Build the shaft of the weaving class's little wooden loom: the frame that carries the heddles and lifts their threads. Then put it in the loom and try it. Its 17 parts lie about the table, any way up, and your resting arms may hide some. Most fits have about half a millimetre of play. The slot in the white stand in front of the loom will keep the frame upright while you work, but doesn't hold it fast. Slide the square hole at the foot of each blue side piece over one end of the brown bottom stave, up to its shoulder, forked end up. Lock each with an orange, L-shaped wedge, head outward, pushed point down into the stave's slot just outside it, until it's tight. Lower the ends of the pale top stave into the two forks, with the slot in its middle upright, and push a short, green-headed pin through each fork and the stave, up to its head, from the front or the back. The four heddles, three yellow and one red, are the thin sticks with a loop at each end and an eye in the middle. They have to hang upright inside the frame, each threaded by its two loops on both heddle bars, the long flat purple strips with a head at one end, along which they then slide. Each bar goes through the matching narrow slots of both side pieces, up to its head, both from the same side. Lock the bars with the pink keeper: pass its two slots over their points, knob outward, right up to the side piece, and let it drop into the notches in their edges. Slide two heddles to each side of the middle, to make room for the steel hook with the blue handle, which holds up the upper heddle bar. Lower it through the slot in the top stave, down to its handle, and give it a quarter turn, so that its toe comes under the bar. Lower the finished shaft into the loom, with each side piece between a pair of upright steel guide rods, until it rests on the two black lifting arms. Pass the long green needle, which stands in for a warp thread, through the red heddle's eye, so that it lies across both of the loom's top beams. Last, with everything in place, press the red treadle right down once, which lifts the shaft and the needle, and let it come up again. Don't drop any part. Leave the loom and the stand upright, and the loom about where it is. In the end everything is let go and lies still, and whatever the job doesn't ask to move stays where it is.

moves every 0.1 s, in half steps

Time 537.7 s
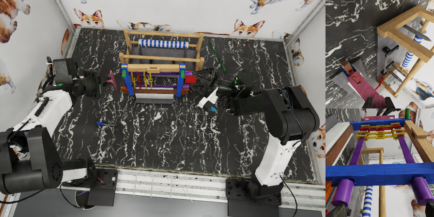C566 R529668354404501528500400502084 L449671355551563558502432573014

R498504501 L501494502
L501494502
L501494502
L498496501
L501496502
L501496502
L501496502
L498496501
L498488504504500499490
L499482506506498501490
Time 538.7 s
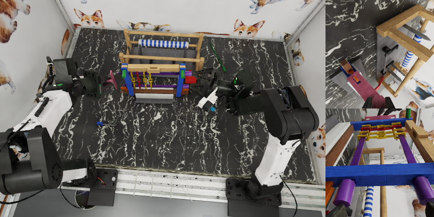C566 R529668354404501528500400503084 L449670355551563559502431573014

L503480508506500501490
L507482509
L507482512504498499490
L510484513504498499490
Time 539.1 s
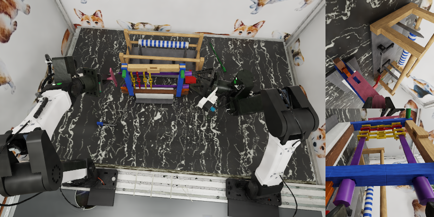C566 R529668354404501528500400502084 L449667356552561560501429571014

L511496504502498499490
L508504501500496500490
L506510498
L503514498497496502490
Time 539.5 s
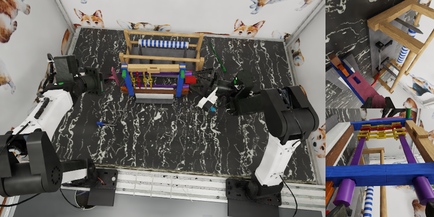C566 R529668354404501528500400502084 L451666357553560560501429570014

L504520495495496504490
L508524494494496502490
L505522494494496502490
L507524492494496502490
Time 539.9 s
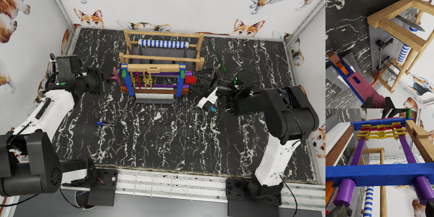C566 R529668354404501528500400502084 L453666356553561560501429571014

L507524492495498504490
L507524492495498504490
L501522494495496504490
L496520495495496504490
